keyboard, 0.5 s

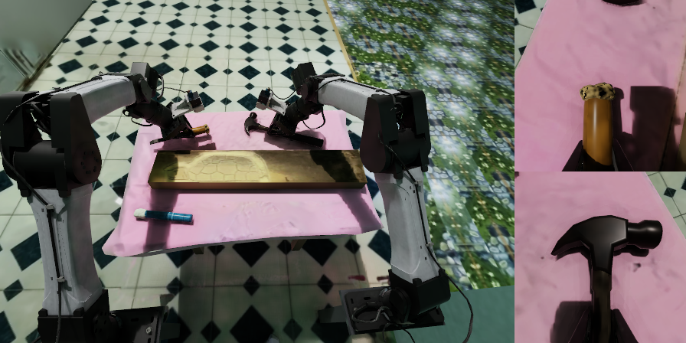R 70 565 540, -56 81 14, 30 4 95, 22. L -187 549 505, 53 81 24, 37 3 -93, 24. Camera 583, 3 83 55, 100 -4 0

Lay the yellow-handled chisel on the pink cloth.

R> d1 x22 L> x24
